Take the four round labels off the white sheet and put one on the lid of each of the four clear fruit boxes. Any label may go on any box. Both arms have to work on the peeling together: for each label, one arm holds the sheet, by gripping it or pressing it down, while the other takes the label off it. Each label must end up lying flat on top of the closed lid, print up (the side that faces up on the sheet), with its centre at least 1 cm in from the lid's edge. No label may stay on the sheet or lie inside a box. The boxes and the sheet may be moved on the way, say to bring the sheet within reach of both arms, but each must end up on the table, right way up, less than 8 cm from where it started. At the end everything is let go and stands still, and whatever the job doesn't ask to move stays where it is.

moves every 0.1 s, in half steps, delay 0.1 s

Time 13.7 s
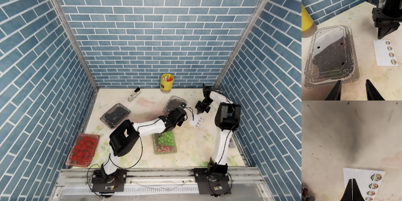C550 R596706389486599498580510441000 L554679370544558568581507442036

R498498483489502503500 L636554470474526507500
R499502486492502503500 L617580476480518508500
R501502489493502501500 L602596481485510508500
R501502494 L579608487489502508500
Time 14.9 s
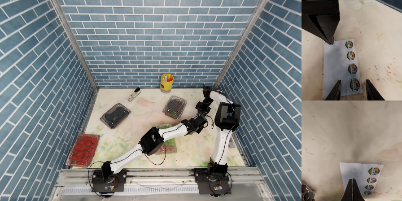C550 R595705387484598493579508440000 L590705366551567554571501430036

R494514495502500501506
R486528484
R486536484 L498526495
R489530487 L497546489
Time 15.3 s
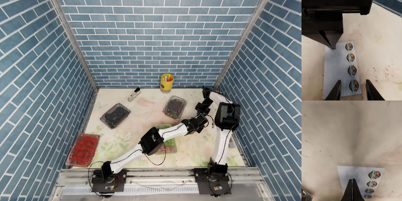C550 R595709385484598491579507439000 L591703366552566554572501431036

R492510507509498500500 L497554489
R494508508509498500500 L496552491
R492510507507498499500 L501538498
R492512507507498499500 L500532504
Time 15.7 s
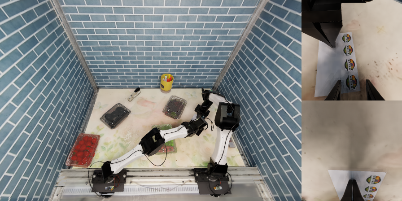C550 R595711383484598490579507439000 L590710364550568554572502431036

R492516507507498499500 L500526504
R492518507507498499500 L498526504
R492518507507498499500 L496522503500500500495
R492518507506498501500 L496520503500500500495
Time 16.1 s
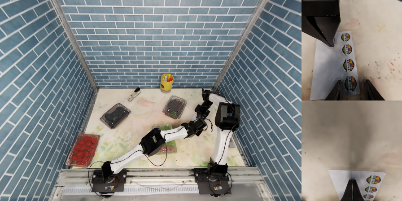C550 R595711383484598490579507438000 L591711364551567554572501431035

R492518507 L495520502499500502493
R492518507 L495520502499500502495
R492518507 L495520502
R492518507 L493520501
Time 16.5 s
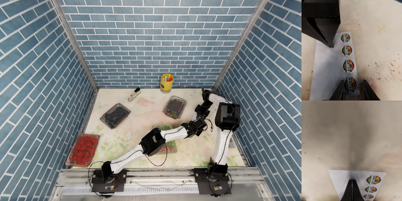C550 R595711383484598491579507438000 L591711364552566555572501431028

R492518507 L494520499
R492518507 L493520496
R492518507 L491520495496500507495
R492518507 L491518495496500507495
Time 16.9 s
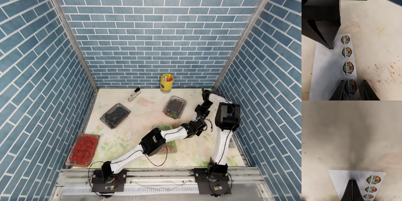C550 R595711383484598491579507438000 L592711365552565556573500431027

R492518507 L492518494496502507493
R492518507 L492518494495502504493
R492518507 L493518492495502504493
R492518507 L493518492497502505493
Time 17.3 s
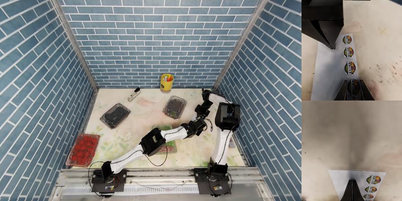C550 R595711383484598491579507438000 L591711365552564556573501432017

R492518507 L493518492495502506493
R492518507 L493518492495502506495
R492518507 L492516494495502506495
R492518507 L495498493495502504506
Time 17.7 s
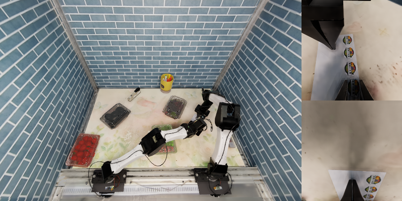C550 R595711383484598491579507438000 L591711365552564557573501432016

R492518507 L495482493495502504500
R492518507 L495464493495502504500
R492518507 L495448493495502504500
R492518507 L496450495
R492518507 L498450499
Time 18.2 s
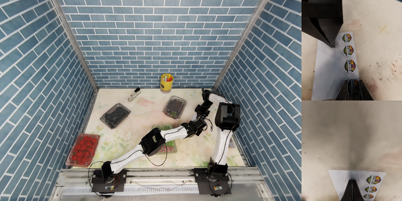C550 R595711383484598491578507438000 L590711364550567554573501431016

R492518507 L504450502
R492518507 L504450502
R492518507 L505450503505500496500
R492518507 L504450505505498496500
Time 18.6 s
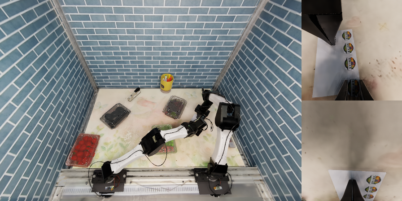C550 R595711383484598491578507438000 L590711364549569553572502431016

R492518507 L504450505505498494500
R492518507 L505452507504498493500
R492518507 L510454507505498491500
R493518505 L511456508506500489500
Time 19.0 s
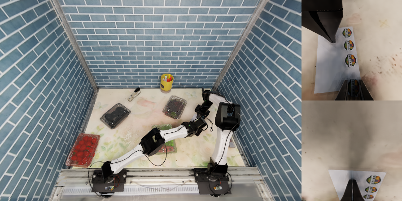C550 R595711383484598491578507438000 L589711363548571552572503431016

R493518505 L514456507507500488500
R493518505 L515458510507500488500
R492518507 L516462508507500488500
R492518507 L514472507506500489500
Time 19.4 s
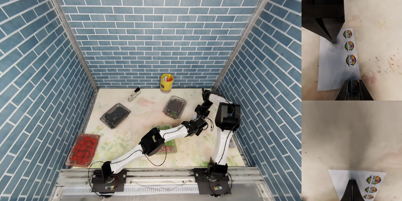C550 R595711383484598492578508439000 L589708363548570552572503431016

R493518505 L511484506505500491500
R493518505 L507492504
R493518505
R493518505 L499504502
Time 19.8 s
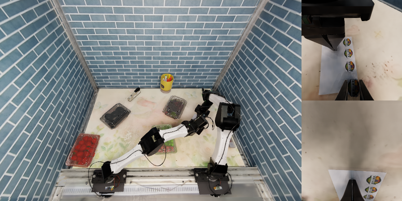C550 R595711383484598492578508439000 L590705364551567554572501431016

R493518505 L497506501
R493518505 L498508499
R493518505 L498504499
R493518505
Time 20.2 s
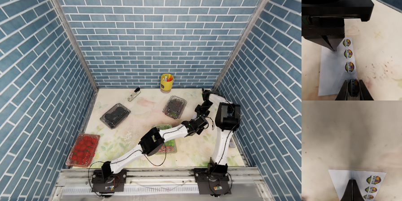C550 R595711383484598492578508439000 L591705364551567554572501431016

R493518505
R493518505
R493518505
R492518507
R493518505 L489474503
R493518505 L478446507
R492518507 L456410506
R493518505 L438382510
R493518505 L416384510500494500500
R493518505 L403400508502490501500
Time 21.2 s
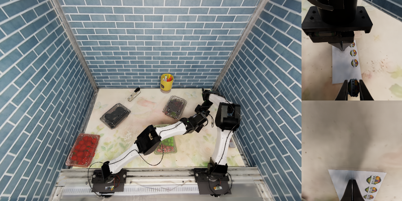C550 R595711383484598492578508439000 L584692364551567554572500431016

R493518505 L385436496500482504500
R493518505 L375462489498476504500
R493518505 L360472487499468502500
R493518505 L352468490501462498500
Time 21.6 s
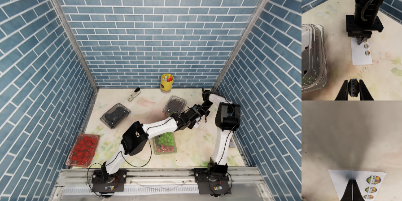C550 R595711383484598492578508439000 L565680361546568557577502436016

R493518505 L341460493505456496500
R493518505 L338454494505452494500
R493518505 L332456493505452494500
R493518505 L328460491504452497500
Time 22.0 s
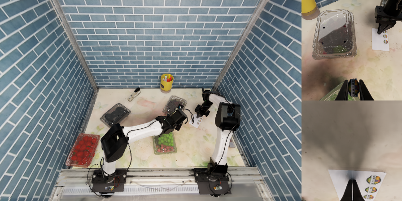C550 R595711383484598492578508439000 L540673357535568564587501451016

R493518505 L322472486502452501500
R493518505 L320482482500452504500
R493518505 L315494477498452508500
R493518505 L312502476495452509500
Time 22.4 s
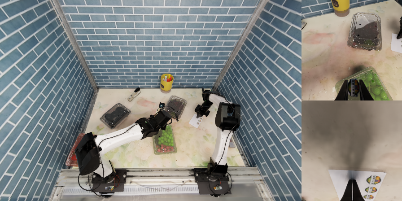C550 R595711383484598492578508439000 L513664354524565573596498471016

R493518505 L311510473495452509500
R493518505 L310514470494452511500
R493518505 L310520466494454511500
R493518505 L313524465492454511500
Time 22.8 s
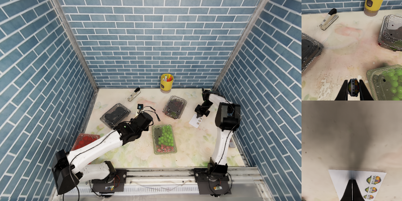C550 R595711383484598492578508439000 L484661349508564577600496493016

R493518505 L313526460492456511500
R493518505 L317526461489458512500
R493518505 L332528459489464512500
R493518505 L349528461485472512500
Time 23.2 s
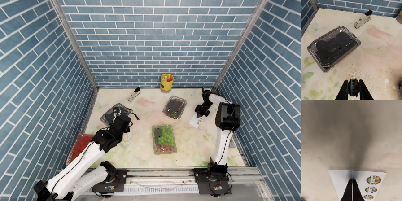C550 R595711383484598492578508439000 L452661344487562577598495521016

R493518505 L375532463483480511500
R493518505 L392532468482486509500
R493518505 L414538471481494506500
R493518505 L422538472485496503500
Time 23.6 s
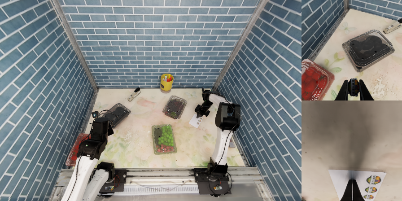C550 R595711383484598492578508439000 L427661338469562572591497542016

R493518505 L430538470488498501500
R493518505 L434540470491500500500
R493518505 L450542471494502499500
R493518505 L464544474496504500500
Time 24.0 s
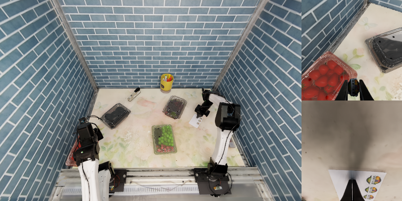C550 R595711383484598492578508439000 L412667330458565564584500555016

R493518505 L489530492498512499500
R493518505 L502516505498514499500
R493518505 L506504514500514500500
R493518505 L504502514500510500500
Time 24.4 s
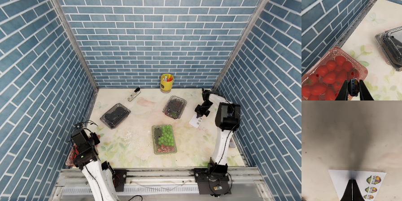C550 R595711383484598492578508439000 L408671326458565563583501555016

R493518505 L503504511498508499500
R493518505 L502504510498506499500
R493518505 L501506507
R493518505 L500506504
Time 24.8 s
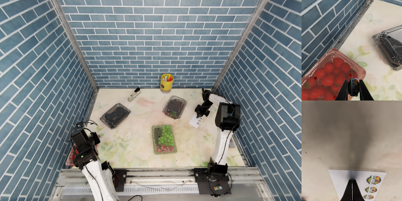C550 R595711383484598492578508439000 L409671327460565565585501552016

R493518505 L499504502
R493518505
R493518505
R493518505
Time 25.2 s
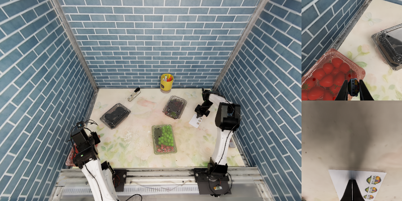C550 R595711383484598492578508439000 L409672328461565565586501551016

R493518505
R493518505 L482512486500484500500
R493518505 L467524472500468500500
R493518505 L447542454500450500500
R493518505 L435546443502434501500
R493518505 L436540446504448502500
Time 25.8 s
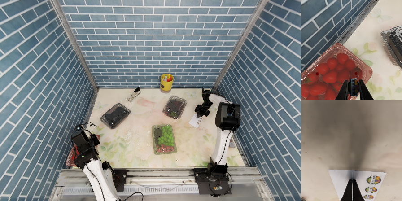C550 R595711383484598492578508438000 L405678324454567558578501562016

R493518505 L443532454504466505500
R493518505 L456520468506480505500
R493518505 L475516487506496505500
R493518505 L491510504506506505500
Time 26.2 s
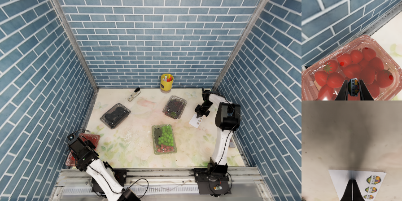C550 R595711383484598492578508438000 L396686315443568545562501578017

R493518505 L498506508505508507500
R493518505 L498498508503506506500
R493518505 L500496504
R493518505 L501496503
